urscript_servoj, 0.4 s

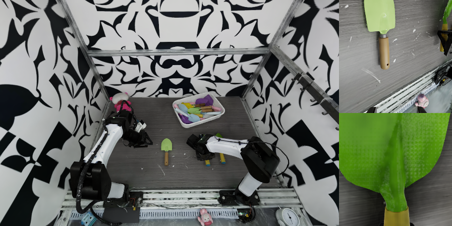R joints 44 98 55 -51 20 42, 225 -167 22, 18 -30 -94, 3 -95 31, 21. L joints -6 81 67 -72 39 -6, 236 176 173, -1 -63 -77, 0 -77 63, 38. Camera -120 64 884, 63 -1 -78, -1 -100 0
servoj([0.7753, 1.7090, 0.9539, -0.8956, 0.3574, 0.7284]) # right
rq_move(200) # right
servoj([-0.0971, 1.4133, 1.1676, -1.2487, 0.6890, -0.1075]) # left
rq_move(153) # left

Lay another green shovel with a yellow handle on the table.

servoj([0.7870, 1.6545, 1.0200, -0.9960, 0.3744, 0.7313]) # right
rq_move(159) # right
rq_move(154) # left
